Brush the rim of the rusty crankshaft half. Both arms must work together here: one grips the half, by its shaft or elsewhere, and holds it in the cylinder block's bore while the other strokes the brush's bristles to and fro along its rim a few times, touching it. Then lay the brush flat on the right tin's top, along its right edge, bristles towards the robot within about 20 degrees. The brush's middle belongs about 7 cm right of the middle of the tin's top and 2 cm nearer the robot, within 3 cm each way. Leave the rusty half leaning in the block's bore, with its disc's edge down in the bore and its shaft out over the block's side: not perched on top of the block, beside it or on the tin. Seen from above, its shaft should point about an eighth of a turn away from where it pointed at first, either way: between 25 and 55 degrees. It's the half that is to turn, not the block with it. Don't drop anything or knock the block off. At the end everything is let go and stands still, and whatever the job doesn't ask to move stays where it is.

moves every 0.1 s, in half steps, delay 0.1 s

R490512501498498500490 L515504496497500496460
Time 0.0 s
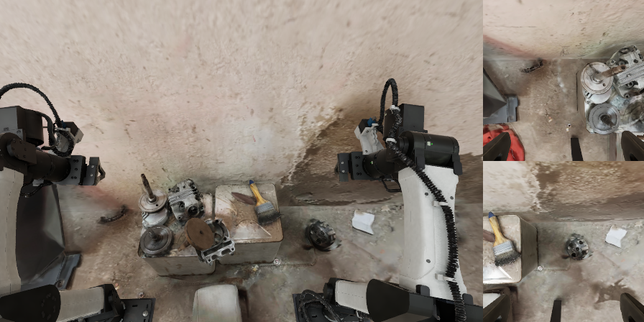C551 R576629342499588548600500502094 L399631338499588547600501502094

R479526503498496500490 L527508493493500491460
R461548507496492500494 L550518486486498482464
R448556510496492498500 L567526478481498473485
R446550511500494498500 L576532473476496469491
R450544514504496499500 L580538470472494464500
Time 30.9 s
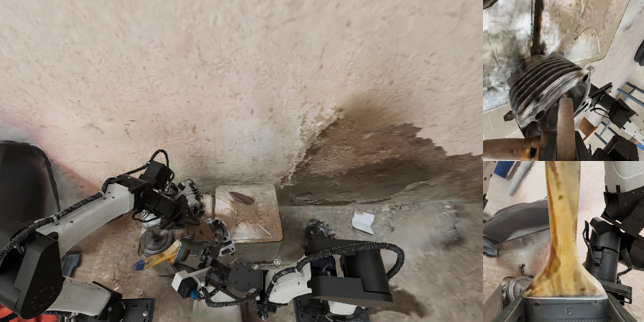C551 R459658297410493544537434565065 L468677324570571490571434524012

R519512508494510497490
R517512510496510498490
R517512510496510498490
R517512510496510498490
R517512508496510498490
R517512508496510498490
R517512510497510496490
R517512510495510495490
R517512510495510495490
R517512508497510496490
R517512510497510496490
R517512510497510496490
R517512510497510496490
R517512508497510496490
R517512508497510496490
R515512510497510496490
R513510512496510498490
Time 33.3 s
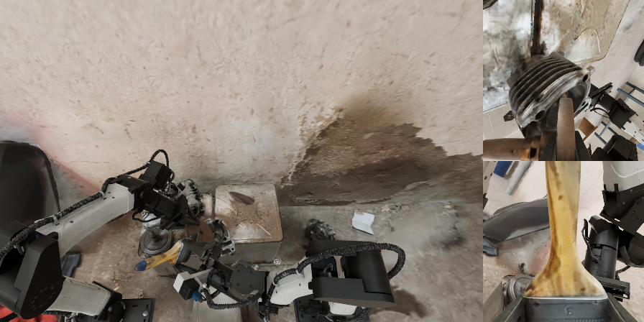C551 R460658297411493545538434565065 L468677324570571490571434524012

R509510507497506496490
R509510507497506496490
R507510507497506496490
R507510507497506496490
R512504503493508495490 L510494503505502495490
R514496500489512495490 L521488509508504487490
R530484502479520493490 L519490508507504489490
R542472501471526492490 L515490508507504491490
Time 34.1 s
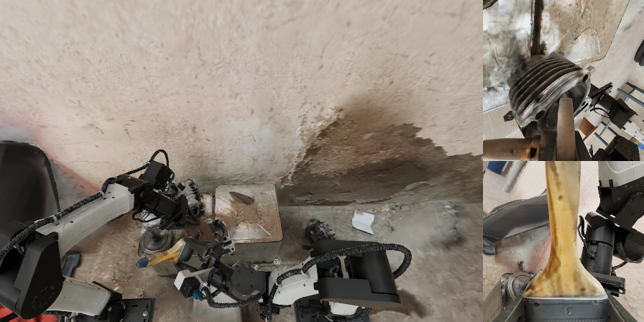C551 R463657298414496550541436565065 L468677324570571490571434524012

R557474511463528493490 L513492508505502491490
R565488528459532491490 L511492507505502493490
R565510546455534486490 L511494507505502493490
R562524550454534484490 L509494505505502493490
R562526554453532486490 L509494505503502494490
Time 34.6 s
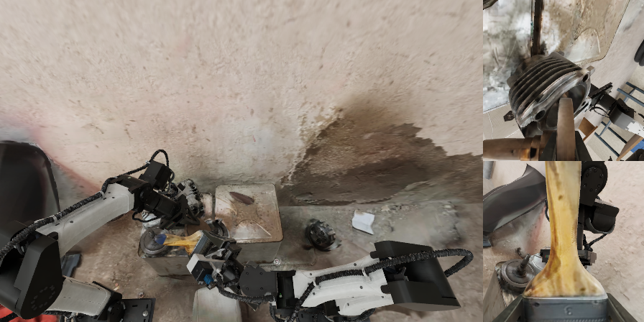C551 R475651302424510564552451570065 L468677324570571490571434524012

R565526559453534488490 L507494505503502494490
R567528559453534490490 L508496503503502494490
R566530555453534490490 L508496503
R564532552453534492490 L508496503
R565532548453532492490 L506496503502502496490
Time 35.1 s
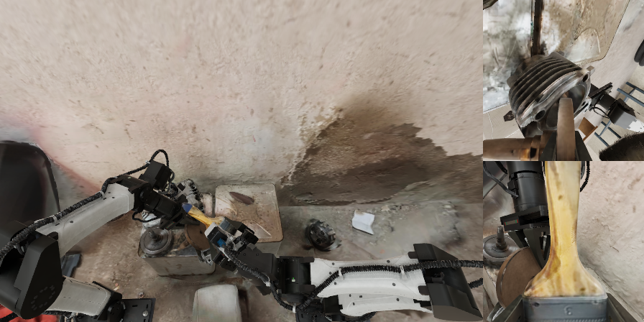C551 R486655313439529574565465568065 L468677324570571490571434524012

R561532544452530494490 L506496503
R560532540450528496490 L506498503
R556534537450526496490 L504498502
R554536535450526498490 L504498502500500498490
R553544531450526496490 L504498500
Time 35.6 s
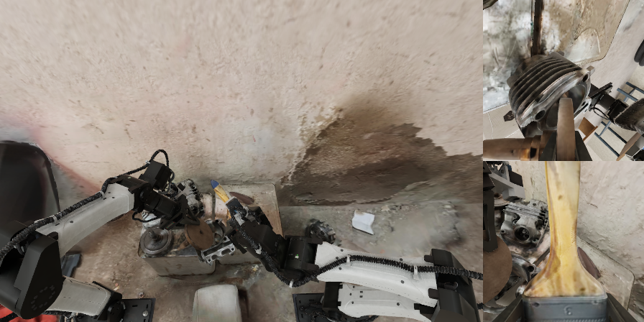C551 R499661325459550576580479557065 L468677324570571490571434524012

R549550528448524496490 L504498500
R547558526446524495490
R545556526446524495490 L502498500
R544556522448524498490
R540558519448524498490
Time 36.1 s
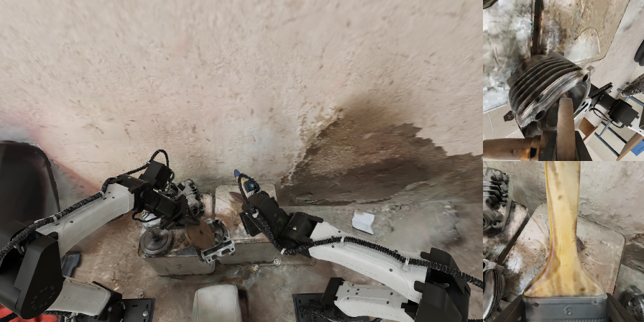C551 R512671336478573565591491540065 L468677324570571490571434524012

R538562515448526498490
R537564513448526498490
R533568508450526500490
R534570504450528500490 L502500500
R526572499450528500490
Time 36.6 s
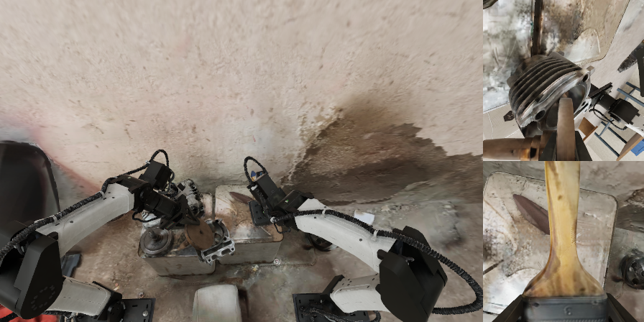C551 R520682342491587549597497524065 L468677324570571490571434524012

R519566494452526500490
R510550487462520501490
R504542482471512502490
R502536480480506501490
R502536482482504502490
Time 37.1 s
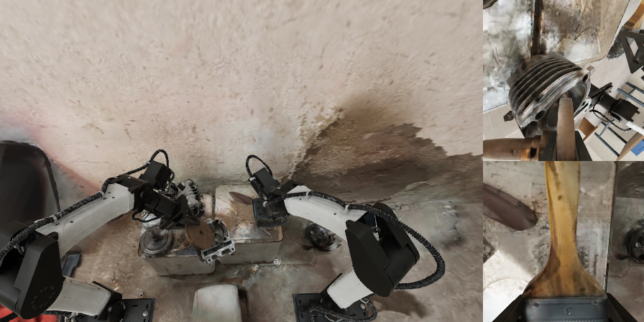C551 R524693344497595532599499510065 L468677324570571490571433524012

R502532484484502502490
R502534486486502502490 L500500500
R502534484488502501490
R502538484488502501490
R502534484488502501490
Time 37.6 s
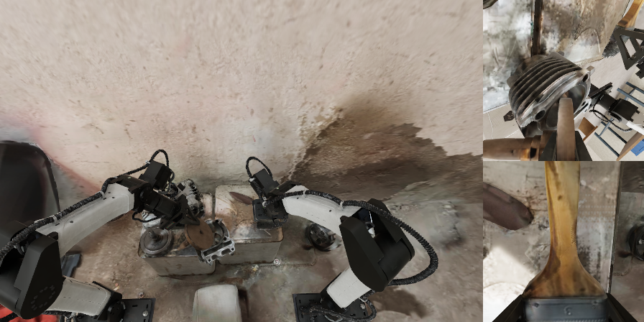C551 R524696344498595531600499509065 L468677324570571490571433524012

R500534486490500501490
R500534486490500501490
R500530486490500501490
R500524484488500501490
R500518486488500501490
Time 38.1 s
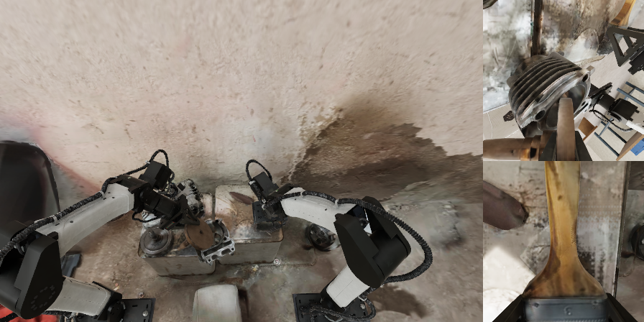C551 R524699344498595530600499509065 L468677324570570490571433524012

R500518484488500501490
R500518484488500501490
R500516484490500501490
R500516484490500501490
R500516484488500501490
R500516484488500501490
R502518482488500501490
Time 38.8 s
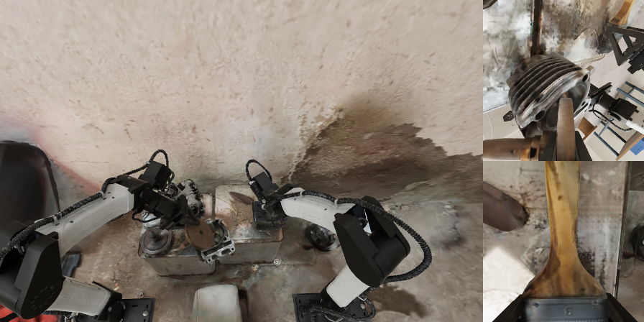C551 R524700344498595531600500509065 L468677324570570490570433524012

R502516482488500501490
R502516482488500501490
R502516482488500501490
R502518484488500501490
R502516484488500501490
R502516484490500501490
R504514486490500501490
R504514486490500499490
R504512486492500499490
R504512486492500499490
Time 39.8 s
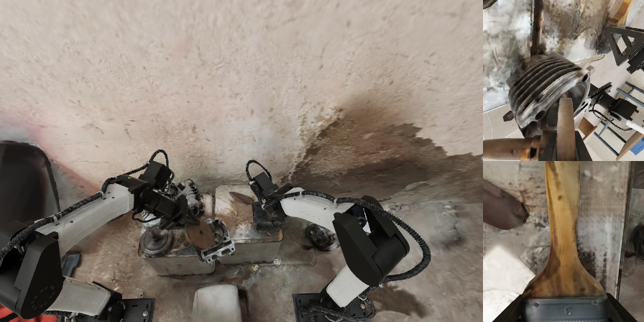C551 R524700343497596530600500509065 L468677324570570490570433524012

R504512486492500499490
R502512486492500499490
R502512486492500499490
R502512486492500499490
R502512486492500499490
R503506492496500500530 L500500500500500502490
R504500499500500498530 L498502500
R502474496500500498526
R501448492
R493424477504496500500
